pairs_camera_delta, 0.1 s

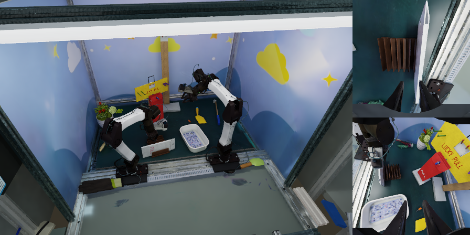R 48 -119 1306, -72 48 50, -14 -81 57, 33. L -148 139 1293, 15 73 67, 39 58 -72, 32. Camera 1051, 0 -78 -62

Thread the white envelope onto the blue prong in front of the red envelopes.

R: position x=+0 y=+0 z=+0 rotation rx=-0.1 ry=+0.0 rz=+0.0 grip=+1 | L: position x=+4 y=+6 z=-8 rotation rx=-1.1 ry=-1.1 rz=+2.4 grip=+1
